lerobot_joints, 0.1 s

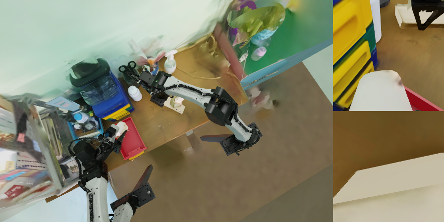R joints 33 136 112 -67 -3 3, 377 -56 15, -4 4 -100, 50 -86 -5, 60. L joints 0 80 37 -6 47 39, 318 188 108, 44 -73 -51, -85 -53 2, 41. Camera 189 23 928, 13 -7 -99, -48 -88 0
{"right_j1.pos": 32.9, "right_j2.pos": 135.6, "right_j3.pos": 112.4, "right_j4.pos": -67.5, "right_j5.pos": -3.2, "right_j6.pos": 2.7, "right_grip.pos": 64, "left_j1.pos": -0.3, "left_j2.pos": 80.3, "left_j3.pos": 36.8, "left_j4.pos": -5.9, "left_j5.pos": 47.1, "left_j6.pos": 39.3, "left_grip.pos": 43}

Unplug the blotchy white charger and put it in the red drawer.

{"right_j1.pos": 32.7, "right_j2.pos": 135.4, "right_j3.pos": 111.6, "right_j4.pos": -67.3, "right_j5.pos": -3.5, "right_j6.pos": 1.6, "right_grip.pos": 21, "left_j1.pos": -0.7, "left_j2.pos": 84.4, "left_j3.pos": 33.8, "left_j4.pos": 1.3, "left_j5.pos": 46.4, "left_j6.pos": 39.4, "left_grip.pos": 0}
